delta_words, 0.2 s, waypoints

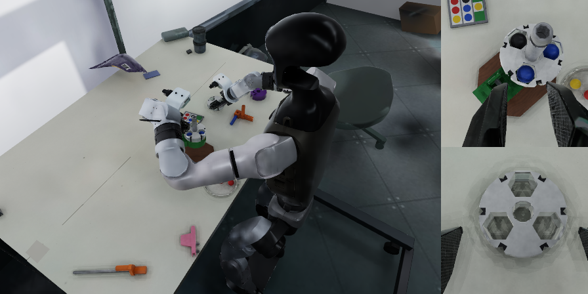R -5 790 887, -46 77 45, 71 1 70, 83. L -108 632 607, 30 82 49, 85 0 -52, 27. Camera 825, 0 77 64, 100 0 0

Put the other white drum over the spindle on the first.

R left 5 down 12 away 10 tipaway 1 ccw 1 open 1 L down 1 tipaway 0 close 1
